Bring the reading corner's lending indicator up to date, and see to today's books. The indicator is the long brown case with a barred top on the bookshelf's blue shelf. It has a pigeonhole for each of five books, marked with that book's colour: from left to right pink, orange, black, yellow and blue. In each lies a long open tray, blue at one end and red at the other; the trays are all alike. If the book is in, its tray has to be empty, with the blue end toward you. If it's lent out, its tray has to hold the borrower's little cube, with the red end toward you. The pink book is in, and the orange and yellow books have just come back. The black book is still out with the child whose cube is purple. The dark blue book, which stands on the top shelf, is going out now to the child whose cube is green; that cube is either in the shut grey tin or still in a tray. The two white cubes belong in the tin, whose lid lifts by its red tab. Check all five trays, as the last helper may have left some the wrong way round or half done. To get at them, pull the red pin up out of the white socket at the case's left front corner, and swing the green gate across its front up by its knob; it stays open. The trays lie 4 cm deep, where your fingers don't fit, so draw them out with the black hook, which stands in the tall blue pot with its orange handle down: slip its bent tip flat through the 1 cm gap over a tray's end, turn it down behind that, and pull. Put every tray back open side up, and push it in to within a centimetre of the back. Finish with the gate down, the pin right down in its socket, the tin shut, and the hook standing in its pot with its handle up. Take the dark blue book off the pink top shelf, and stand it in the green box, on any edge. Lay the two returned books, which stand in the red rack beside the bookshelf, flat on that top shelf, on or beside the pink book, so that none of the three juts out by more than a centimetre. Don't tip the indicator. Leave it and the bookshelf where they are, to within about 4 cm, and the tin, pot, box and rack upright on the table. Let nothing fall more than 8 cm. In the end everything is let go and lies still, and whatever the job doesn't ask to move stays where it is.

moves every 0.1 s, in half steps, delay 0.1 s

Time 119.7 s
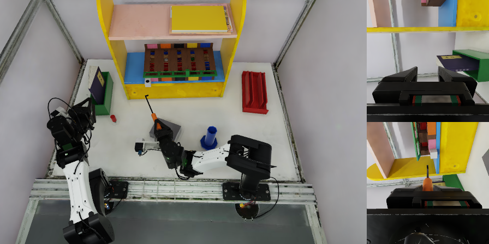C561 R476688355455505589492599491018 L405676369510512599501599488035

R482514537496554508490 L484524501494498502500
R488518545496546502490 L488518503
R490522547496538496490 L490518502
R500520552498528494490 L492518502
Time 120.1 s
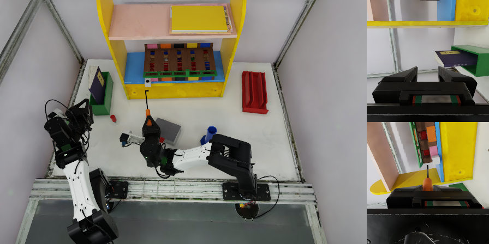C561 R467687359478503598481598492018 L402677369507513599502599487035

R507516556498520494490 L496516502496500502500
R510516550498512492490 L498514502
R505516532498508492490 L498514504
R499516526498504494490 L500514504
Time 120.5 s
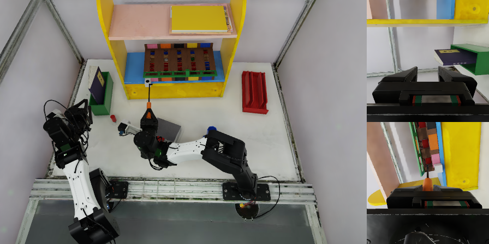C561 R467687367487504599480598494018 L401678368507513599502599487035

R495518522498500494490 L500514504
R495520524498500492490 L498514504
R497518526498500492490 L498514502
R493518522498500492490 L498514502
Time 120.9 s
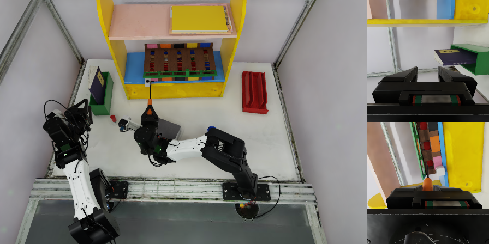C561 R468686370490503599480598494018 L401678368507513599502599487035

R493518522498498492490 L500514504
R493518522498498492490 L500514504
R495520518498498492490 L500514504
R495520512498500494490 L498514502
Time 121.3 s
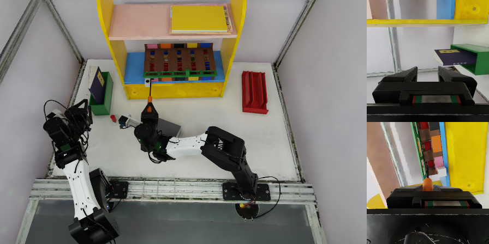C561 R468685373490503599480598495018 L401678368507513599502599487035

R494522506498500494490 L498514502
R494522504498500494490 L498512502
R494522504498500492490 L498510504
R494522504498500494490 L498510504
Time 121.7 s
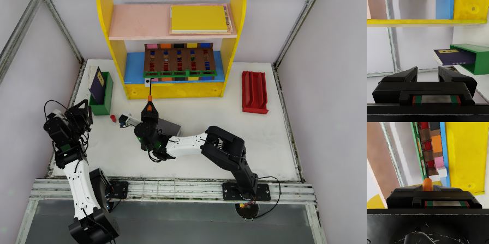C561 R467685374490503599480598495018 L401678369507514599501599486035

R494522504498500494490 L498510502
R494522504498500494490 L498510502
R494520504498500494490 L500508502
R494520504498500494490 L500508502
R496520502498500494490 L500508502
R496522502498500494490 L498508502
R496522504498500494490 L498510502
R496522504498498494490 L498508502
R496522502498498494490 L500508502
R496522502498500494490 L500506502
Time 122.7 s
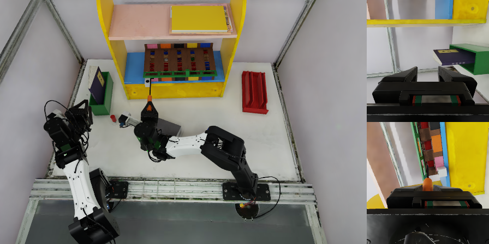C561 R467685374490503599480598494018 L401679369507514599501599486035

R496522504498500494490 L500506502
R498522504498500494490 L498506502
R496520502498500494490 L498506502
R496522502498500494490 L498506502
R498520504498500494490 L500506502
R496522504498500494490 L500506502
R496522504498500494490 L498506502
R498522504498500494490 L498504502
R498522504498500494490 L498504502
R498522504498500494490
R498522504498500494490
R498520504498500494490
R498520502498500494490
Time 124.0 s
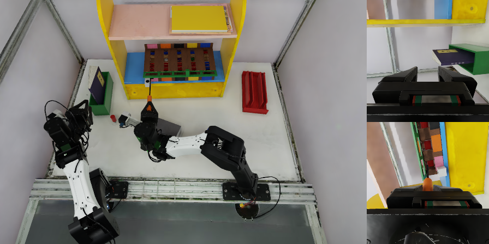C561 R467685374489504599480598494018 L401679369507514599501599486035

R498514502
R500510502
R500510502
R498508502
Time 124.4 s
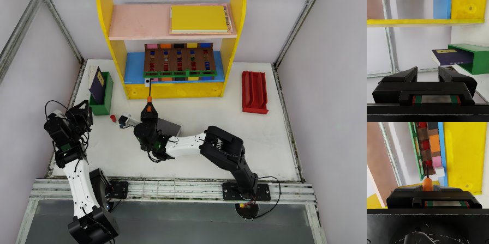C561 R467686374489504599482598494018 L401680369507515599501599485035

R498508502
R500508502
R499502522
R500496542
R499486556
R497482558
R492478550
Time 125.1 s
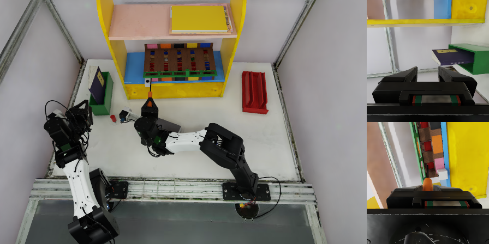C561 R467684381491504599481598494018 L401680369507515599501599485035

R488480545498496496490
R488482543
R490484541
R492484536
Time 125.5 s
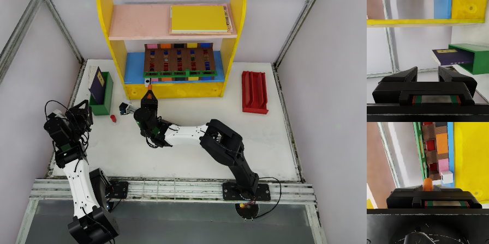C561 R466683388490506599484598492018 L401680369507515599501599485035

R493484524
R493488518
R495492514504498504490
R495496516504500504490
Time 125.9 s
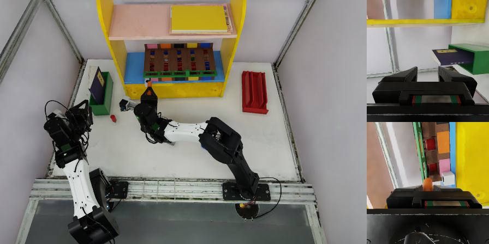C561 R466683392489507599485599491018 L401680369507515599501599485035

R497500518504500506490
R495502518504500506490
R497504514
R496498510
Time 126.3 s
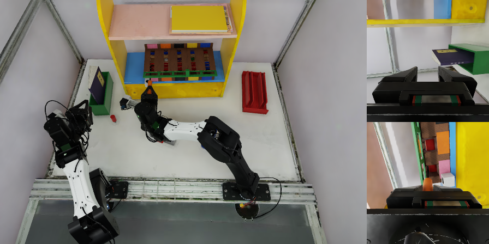C561 R466684394490506599485599492018 L401680369507515599501599485035

R496496506
R496496504
R496496504
R496496504
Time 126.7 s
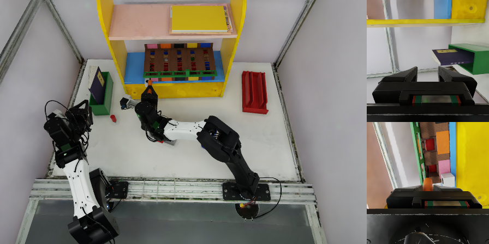C561 R466684395489506599484599492018 L401680369507515599501599485035

R496496504
R498496502
hold
hold
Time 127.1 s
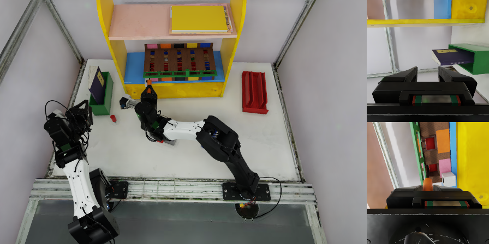C561 R465684395489505599483598493018 L401680369507515599501599485035

hold
hold
R500500500498502546490
R500500500496504592490
R500500500494504630490
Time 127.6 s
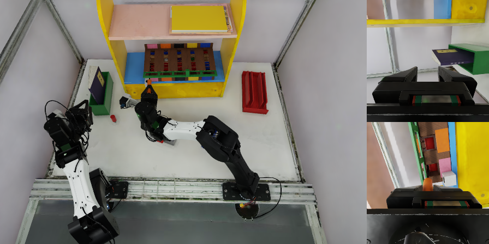C561 R466684395489504599475596493018 L401680369507515599501599485035

R500498500493506650490
R501500480495504614490
R500502460497504574490
R503504438498502544490
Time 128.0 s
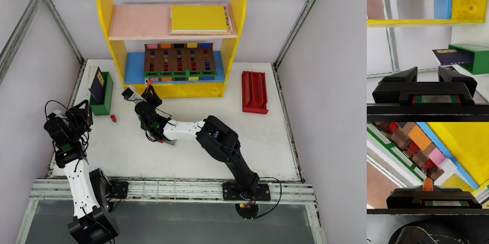C561 R467686395490501600426566492018 L401680369507515599501599485035

R506504420499502530490
R510502409497502532490
R514498409498502536490
R516496421496502540490
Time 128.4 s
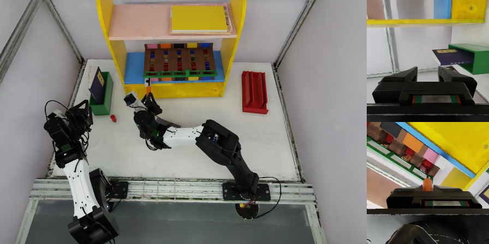C561 R467688385491499600415552493018 L401680369507515599501599485035

R517494431496504544490
R515492443498504542490
R516492449498502538490
R514492457497502530490
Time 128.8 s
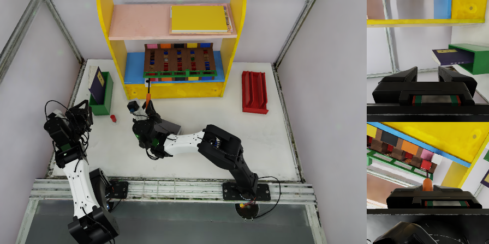C561 R468689377492498600407536493018 L401680369507515599501599485035

R514488463497502526490
R515484473499502518490
R515486479498502510490
R515488483500500460490
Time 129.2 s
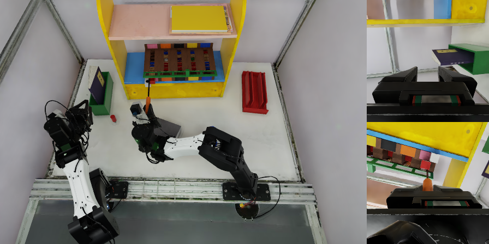C561 R468690373493498600403522494018 L401680369507515599501599485035

R515488485502498412490
R515488485504496372490
R515488485505496350490
R513488485505496340490
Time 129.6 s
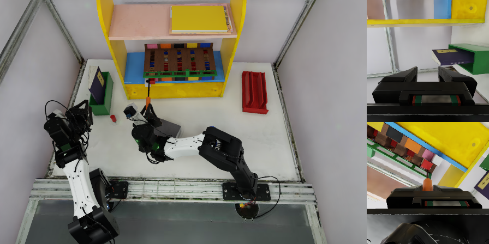C561 R468689373491499600417556493018 L401680369507515599501599485035

R513488485505496338490
R515466481502496380490
R517444479500496424490
R522450451500498460490
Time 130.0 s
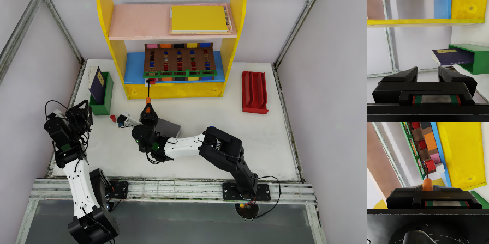C561 R466686372490504599471595493018 L401680369507515599501599485035

R525460425499498480490
R523480425499500488490
R548516452500502490490
R575536485500506492490
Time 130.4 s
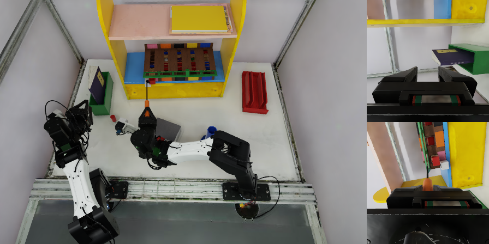C561 R466681363486504599480598493018 L401680369507515599501599485035

R578534500500506494490
R578520506502506502490
R574510507502504508490
R560502503502502510490
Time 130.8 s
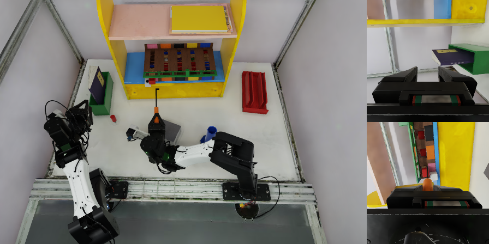C561 R476690363488507599487599492018 L401680369507515599501599485035

R541490520502500508490
R524478533502498508490
R520478537502498506490
R516478533
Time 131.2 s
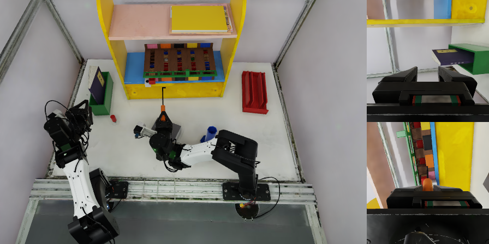C561 R481692366489506599485599493018 L401680369507515599501599485035

R507480524
R503480516
R501478514
R501478514
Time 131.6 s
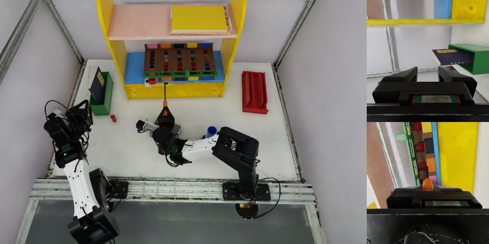C561 R483691372490506599485599493018 L401680369507515599501599485035

R501480516
R501482516
R501484512
R500490504
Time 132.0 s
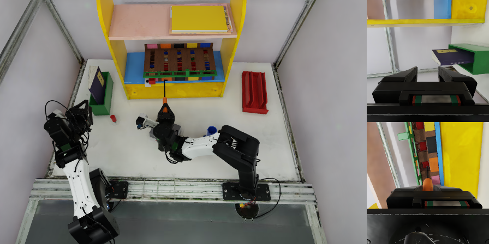C561 R483689375490505599483598493018 L401680369507515599501599485035

R502494500
R502496498
R502496498
R504496498
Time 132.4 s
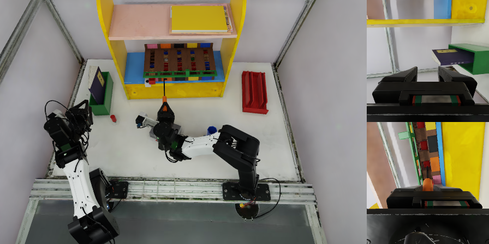C561 R483688376489505599483598493018 L401680369507515599501599485035

R504496498
R504496498
R504496498
R504496498
R504496498
R504496498
R504496498
R504496498
R504494498
R504494498
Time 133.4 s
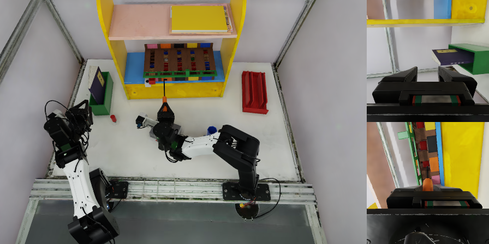C561 R483689376489505599484598493018 L401680369507515599501599485035

R504494498
R504494498
R502494498
R504492498
R502494498
R502496498
R502496498
hold
R501490518500502502490
R500484538500504502490
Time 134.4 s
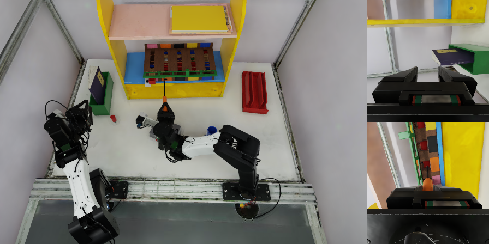C561 R483688376489505599484598493018 L401680369507515599501599485035

R496474552
R493472556
R488482551
R486484549
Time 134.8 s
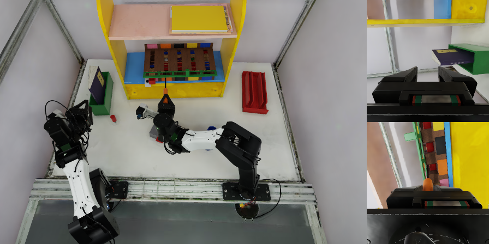C561 R484683383491505599482598494018 L401680369507515599501599485035

R484486549
R484486545
R486488539
R487488527504500506490
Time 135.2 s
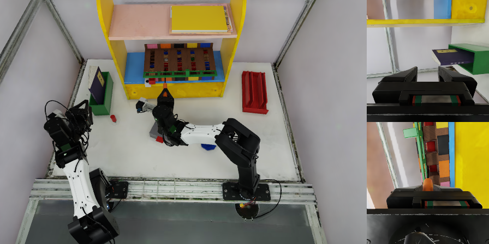C561 R483682390491508599486599491018 L401680369507515599501599485035

R487492521504500508490
R489496519504500508490
R489500521504500508490
R491504522504502508490
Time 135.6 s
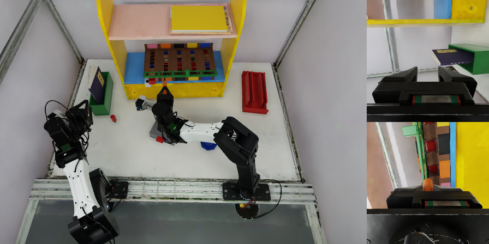C561 R482683392491508599487599491018 L401680369507515599501599485035

R491506522504502508490
R491508520504500508490
R491506514504500506490
R490506510504500506490
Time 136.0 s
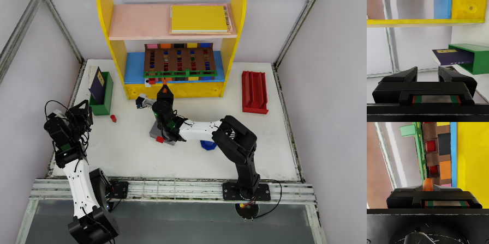C561 R482683395491507599485599491018 L401680369507515599501599485035

R490506506504500506490
R490506506504500506490
R490506506
R492504506
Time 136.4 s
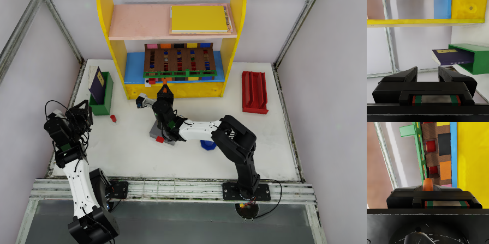C561 R482683395491507599485599492018 L401680369507515599501599485035

R492504506
R492504506
R492504506
R492504506
R492504504
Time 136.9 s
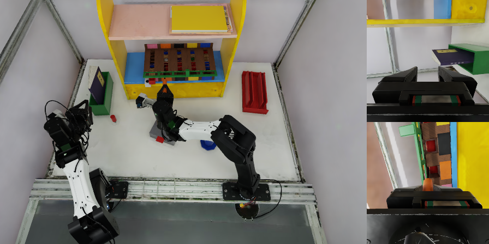C561 R482683395491506599484598493018 L401680369507515599501599485035

R494502502
R498502502
hold
hold
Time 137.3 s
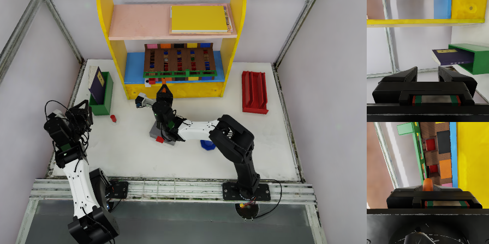C561 R482684396491505599483598494018 L401680369507515599501599485035

R498502500498502546490
R498502500498504592490
R498502500496506630490
R500500500497506650490
R499502480497504614490
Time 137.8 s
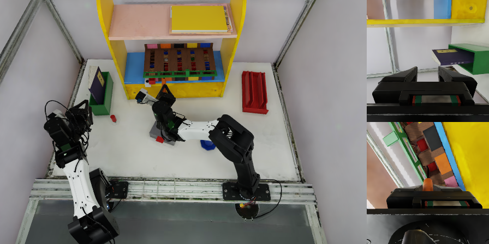C561 R483685396491503600446584493018 L401680369507515599501599485035

R500502460497502572490
R503504438496502544490
R508504420497502530490
R512500411495502532490
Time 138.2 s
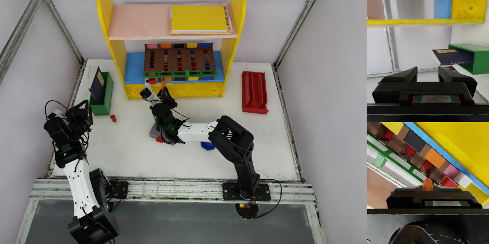C561 R483687392492500600419558493018 L401680369507515599501599485035

R514502411496502536490
R516502421496504540490
R517502431496504542490
R515502443498504540490
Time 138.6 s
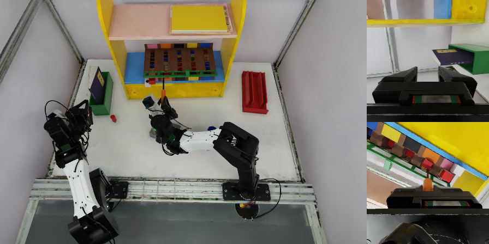C561 R484687380492500600410542493018 L401680369507515599501599485035

R516502451498502536490
R514502459497502530490
R514500465497502524490
R515498473499502516490
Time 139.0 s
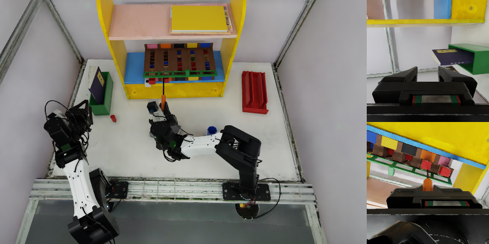C561 R484689374493499600404526493018 L401680369507515599501599485035

R515498479498502508490
R513500483500500458490
R513498485502498410490
R513498485502496372490
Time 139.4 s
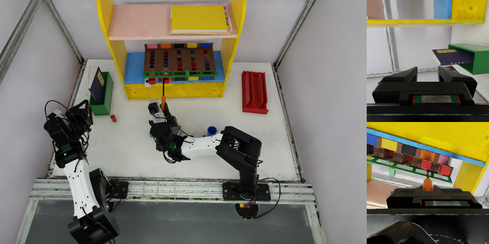C561 R484688373493499600404529493018 L401680369507515599501599485035

R513498485503494350490
R513498485503494340490
R513498485504494334490
R515478485502498378490
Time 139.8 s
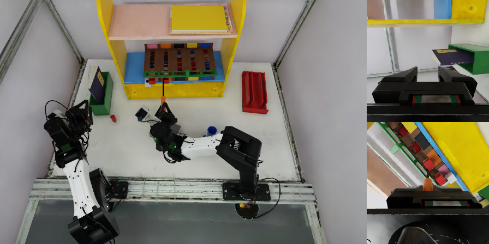C561 R483686373490502599443582492018 L401680369507515599501599485035

R515456485502500422490
R518458455500502458490
R519464427501502478490
R517480429499502486490
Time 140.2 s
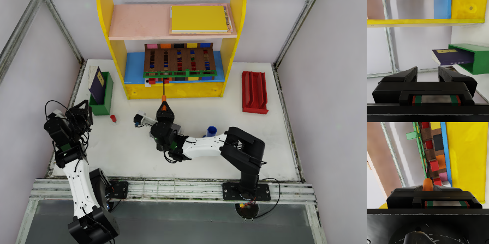C561 R483682372490505599477597493018 L401680369507515599501599485035

R548504452497504488490
R583526478497506488490
R582528490497508488490
R584520496500506494490
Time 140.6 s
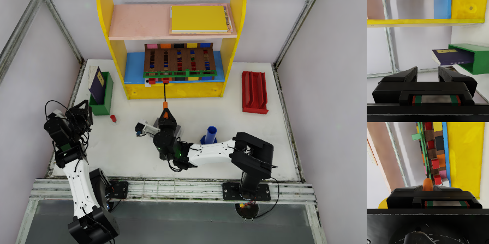C561 R487681363488505599482598493018 L401680369507515599501599485035

R582514500
R574512501
R576512502
R574514503
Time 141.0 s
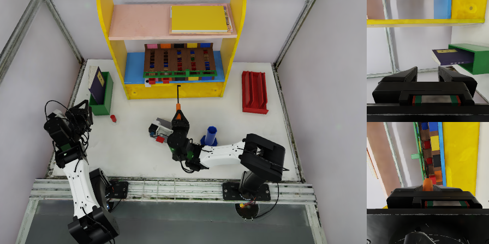C561 R498685364492505600483598493018 L401680369507515599501599485035

R566516499
R570516503
R566516505
R560516503
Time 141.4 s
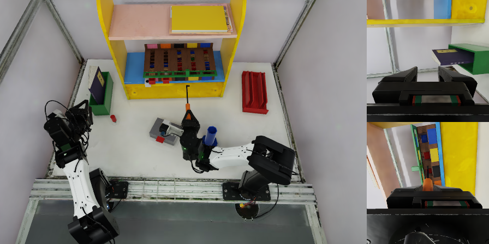C561 R509687365492505600483598494018 L401680369507515599501599485035

R535506518
R511498528
R505498532
R499498520
